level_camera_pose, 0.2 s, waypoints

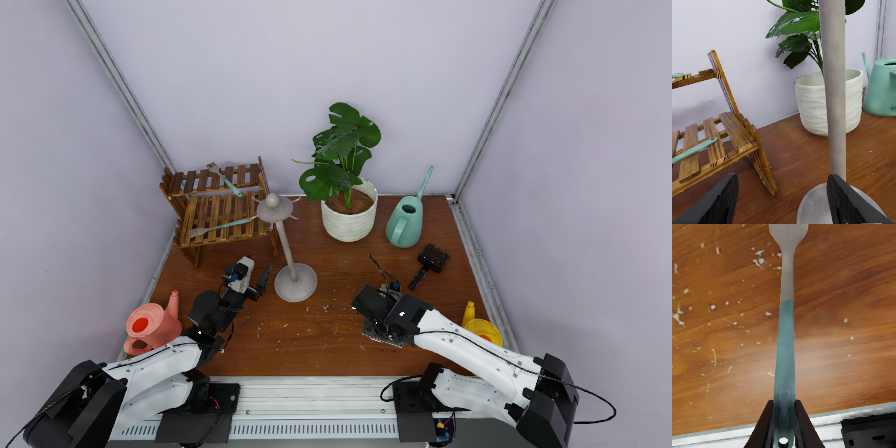R 109 779 254, -5 96 27, 95 13 -28, 15. L -228 696 410, 39 0 92, 90 21 -38, 65. Camera 892, -1 78 62, 100 1 0
R527695314495596527595513472015 L443674352539500592590521462065

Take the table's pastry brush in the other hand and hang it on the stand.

R520686316478595521591528470000 L451673346549501587583530453057
